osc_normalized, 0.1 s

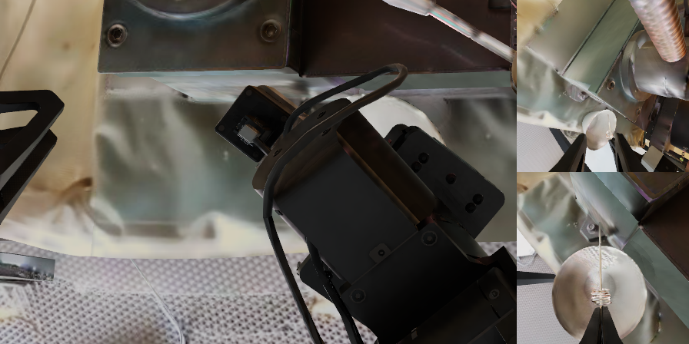R 236 -6 96, 40 45 -80, 78 -62 3, 2. L 261 174 194, 58 -38 -72, 46 -59 67, 29. Camera 151 -200 722, 14 39 -91, 6 -92 -39

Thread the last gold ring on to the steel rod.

[0.000, 0.000, 0.000, 0.000, 0.000, 0.000, 1.00, 0.000, 0.000, 0.000, 0.000, 0.000, 0.000, 0.37]
